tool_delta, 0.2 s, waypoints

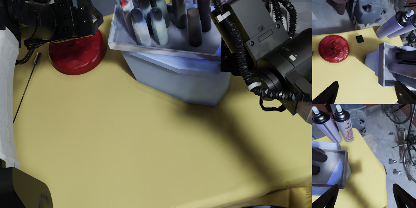R 106 615 377, 15 74 66, 98 -6 -16, 92. L -225 624 455, 31 81 51, 95 -32 -6, 92. Camera 860, -11 90 41, 99 13 0

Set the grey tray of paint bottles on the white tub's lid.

R501504490504500499501 L506498476498502503502
